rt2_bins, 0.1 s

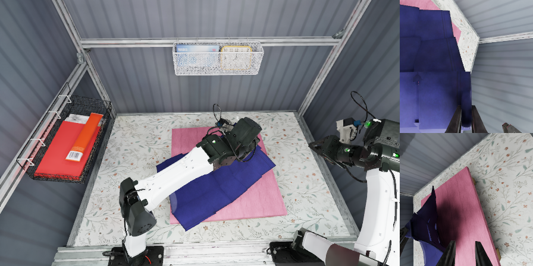R 263 -330 331, 68 29 -67, -20 -80 -56, 24. L 309 -121 313, 61 -53 -58, 27 -55 79, 11. Camera -111 73 882, 63 -2 -78, -3 -100 0

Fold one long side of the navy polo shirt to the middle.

0 128 128 128 128 128 128 191 130 121 117 133 129 129 255
